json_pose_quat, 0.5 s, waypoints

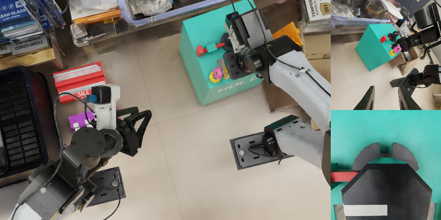R 225 -209 228, 26 2 -96, 13 -99 1, 34. L 129 57 363, 48 -75 -45, -47 -66 59, 36. Camera -8 36 1157, 16 -4 -99, -23 -97 0
{"right": {"position": [0.225, -0.209, 0.228], "rotation": [0.004, -0.989, -0.064, -0.132], "gripper": 0.034}, "left": {"position": [0.129, 0.057, 0.363], "rotation": [0.397, 0.844, -0.120, 0.340], "gripper": 0.036}}

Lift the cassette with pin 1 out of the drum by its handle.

{"right": {"position": [0.220, -0.210, 0.223], "rotation": [0.003, -0.991, -0.064, -0.121], "gripper": 0.000}}
